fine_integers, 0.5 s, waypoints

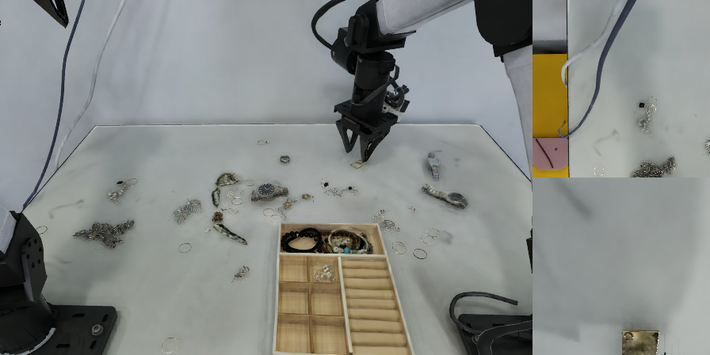R 388 -144 27, 4 2 -100, -77 -63 -5, 35. L 283 352 308, 48 -1 -88, -1 -100 1, 92. Camera -245 -1 426, 81 5 -59, 4 -100 -2
38824,-14445,2749,-28051,13286,-407,3501,28339,35211,30815,30381,-132,7685,9176

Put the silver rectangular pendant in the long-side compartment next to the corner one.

38065,-14814,1025,-28436,13471,173,3430,28346,35209,30838,30375,-119,7700,9180
